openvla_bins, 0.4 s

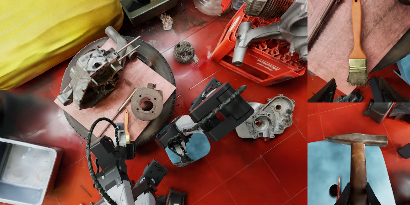R 129 234 784, 20 69 70, -95 30 -2, 24. L -130 178 671, -1 -15 99, 100 -2 0, 69. Camera 971, 0 -12 -99

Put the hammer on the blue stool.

152 119 138 128 124 94 0 128 128 128 128 128 128 190
